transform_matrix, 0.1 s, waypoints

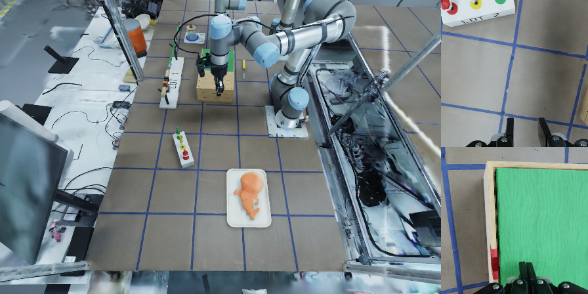R 452 -155 161, 2 23 -97, 4 97 23, 0. L 449 449 337, 1 0 -100, 18 -98 0, 28. Camera 455 1131 1014, -2 -48 -87, -100 -1 3
right matrix: -0.999 0.035 0.015 0.452 0.038 0.972 0.231 -0.155 -0.006 0.231 -0.973 0.161; gripper: 0.000
left matrix: 0.983 0.185 0.008 0.449 0.185 -0.983 0.005 0.449 0.008 -0.003 -1.000 0.337; gripper: 0.028

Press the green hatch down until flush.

right matrix: -0.999 0.035 0.014 0.453 0.037 0.971 0.234 -0.153 -0.006 0.235 -0.972 0.158
left matrix: 0.983 0.185 0.007 0.450 0.185 -0.983 0.005 0.449 0.008 -0.004 -1.000 0.336
